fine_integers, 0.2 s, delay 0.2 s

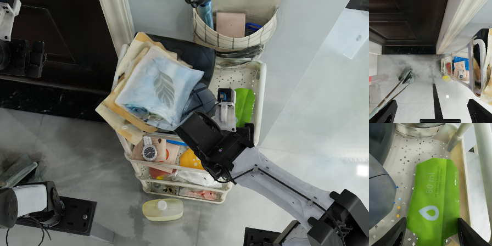R 252 -114 340, 65 -18 -74, 1 -97 24, 68. L 268 336 530, 46 1 -89, 1 -100 -1, 94. Camera -78 -53 1299, 32 5 -95, 16 -99 0
25216,-11396,34046,27319,1424,10067,6789,26752,33643,53024,-30446,-86,-7394,9440

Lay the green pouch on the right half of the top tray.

25125,-11404,34032,27319,1424,10066,8289,26757,33644,53040,-30443,-87,-7406,9460
